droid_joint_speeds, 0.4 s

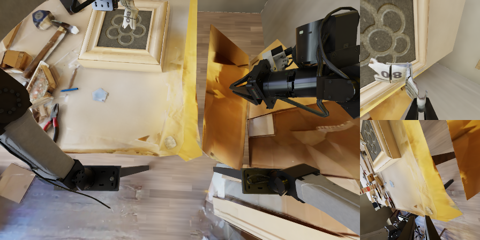R joints 17 68 54 -45 -27 53, 252 -148 180, 30 58 -76, -37 -66 -65, 15. L joints -10 118 107 -33 7 -94, 558 201 202, 68 -22 -70, 71 -5 70, 9. Camera 56 -1 564, 26 1 -97, 2 -100 -1

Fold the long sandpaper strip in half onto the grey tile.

[0.00, 0.00, 0.00, 0.00, 0.00, 0.00, 0.85, 0.02, 0.34, 0.19, 0.19, 0.01, -0.02, 1.00]
